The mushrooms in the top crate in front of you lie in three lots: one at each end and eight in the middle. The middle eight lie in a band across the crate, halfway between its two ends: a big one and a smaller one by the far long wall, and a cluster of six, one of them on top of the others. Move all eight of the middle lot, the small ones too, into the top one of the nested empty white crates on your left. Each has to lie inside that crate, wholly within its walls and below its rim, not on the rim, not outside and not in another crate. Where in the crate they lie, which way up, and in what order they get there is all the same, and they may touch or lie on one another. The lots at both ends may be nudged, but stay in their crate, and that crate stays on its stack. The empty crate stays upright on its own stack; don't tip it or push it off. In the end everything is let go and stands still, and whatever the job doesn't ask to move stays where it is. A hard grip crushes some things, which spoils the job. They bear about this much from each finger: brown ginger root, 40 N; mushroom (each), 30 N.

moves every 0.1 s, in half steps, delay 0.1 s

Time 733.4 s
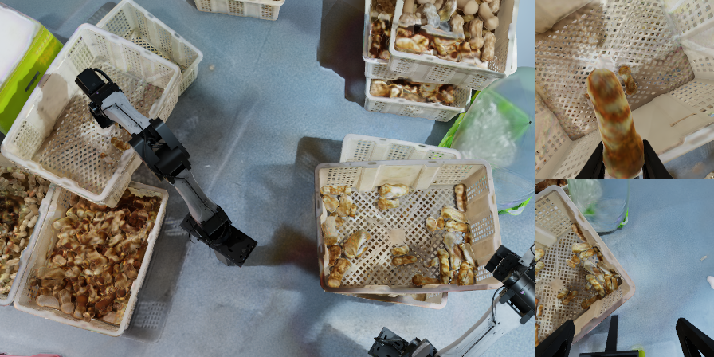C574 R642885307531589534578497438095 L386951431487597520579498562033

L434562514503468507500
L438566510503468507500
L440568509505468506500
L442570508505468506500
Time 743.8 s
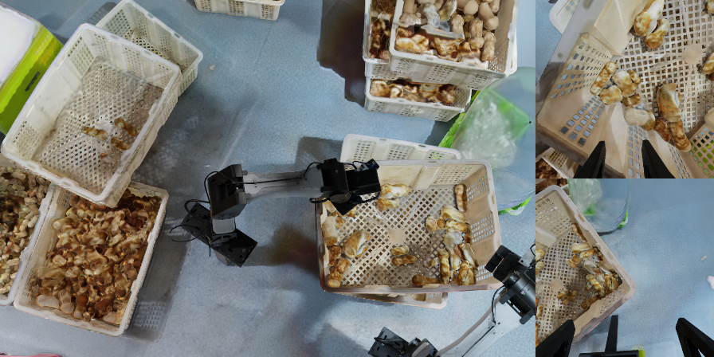C574 R642885307531589534578497438094 L551926360516598512560500420035

L575500444501528497500
L574502442499530498500
L571504444499530498500
L570506442499530498500
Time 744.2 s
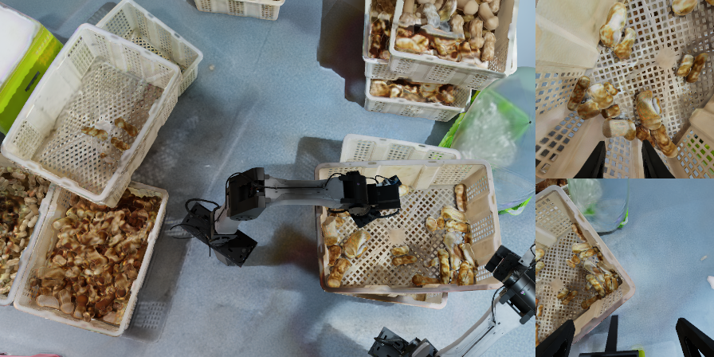C574 R642885307531589534578497438094 L564928352517598511549501413035

L569508440497532499500
L568512439497532499500
L566514439497532499500
L564520439498532501500
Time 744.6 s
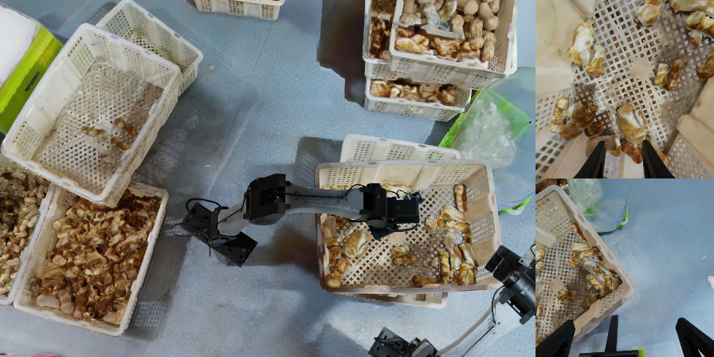C574 R642885307531589534578497438094 L576932344519598509537501407035

L564524439496532502500
L558532441496530502500
L553538444497528504500
L548546446497526504500
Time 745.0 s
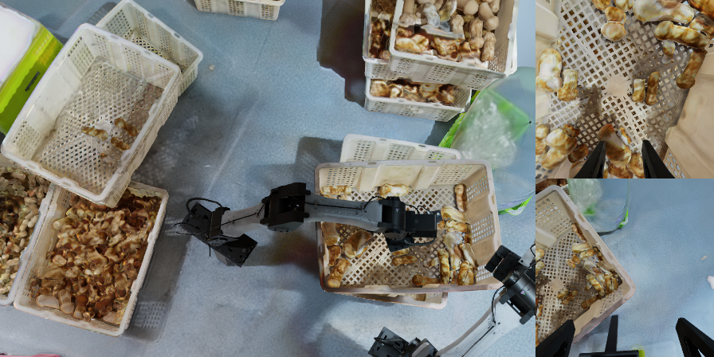C574 R642885307531589534578497438094 L586937337520598507527501404035

L548550446496524502500
L537554451496520502500
L533550458496516502500
L529540464497512499500
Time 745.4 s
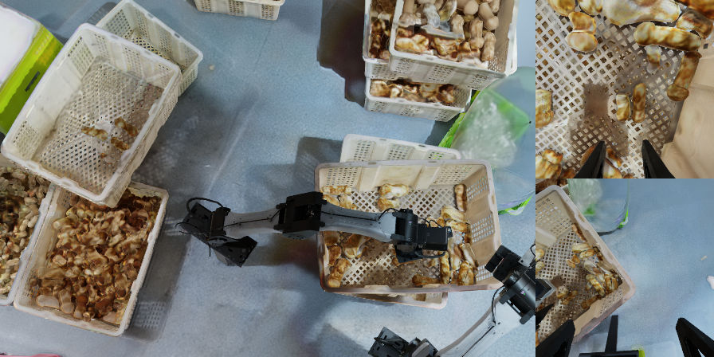C574 R642885307531589534578497438094 L593948331518598505518502402035

L521518474496510497500
L514514478496508497500
L512512479496508497500
L512518479496508497500
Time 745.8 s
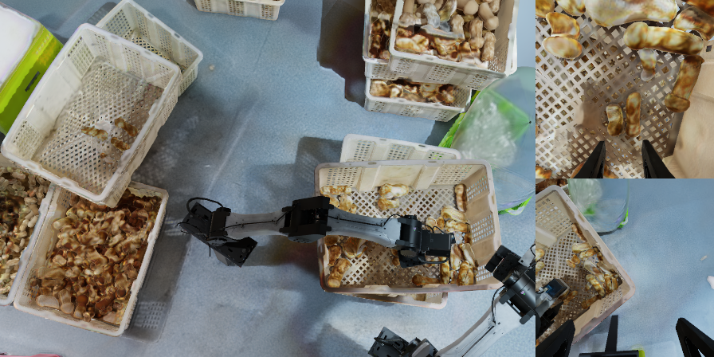C574 R642885307531589534578497438094 L596952329519598505517502402035

L508522479497508499500
L506522480497508499500
L504520480498508501500
L499524483496508502500
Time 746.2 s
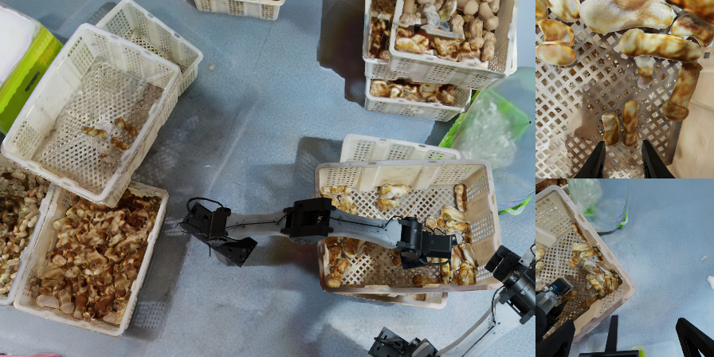C574 R642885307531589534578497438094 L598954328521598505517501401035

L495530485497506504500
L495526485497506504500
L495520485497506504500
L493514486497506504500
